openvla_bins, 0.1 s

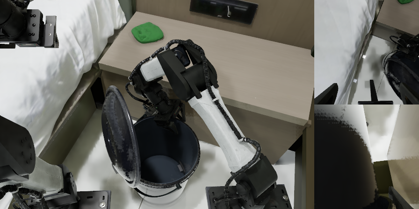R 79 77 946, 52 69 50, 49 -72 48, 58. L -276 -137 584, -1 16 99, 100 -1 1, 94. Camera 702, 0 -60 -80

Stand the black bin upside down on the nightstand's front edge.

129 130 129 128 128 128 156 128 128 128 128 128 128 255
